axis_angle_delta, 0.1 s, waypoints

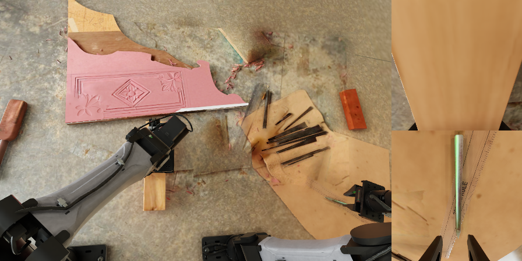R 114 -598 54, 0 2 -100, -93 36 0, 32. L 248 2 37, 2 -2 -100, -1 -100 2, 61. Camera 152 -24 712, 28 -14 -95, -4 -99 14

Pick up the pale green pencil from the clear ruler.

right position: -0.5 0.1 -2.0; rotation: -0.68 0.26 0.68 0.4; gripper: 3.1
left rotation: 0.70 0.72 0.00 0.5; gripper: 5.0
